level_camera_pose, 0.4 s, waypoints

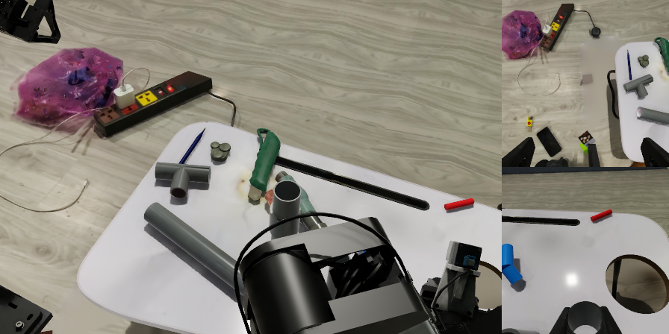R 267 763 446, 19 45 87, 97 5 -24, 27. L -313 509 712, 25 87 44, 88 -2 -47, 95. Camera 817, 0 75 66, 100 0 0
R567691362519545587597505476027 L422627428525587544588498453095

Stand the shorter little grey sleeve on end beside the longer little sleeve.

R569690358519534592598501480000
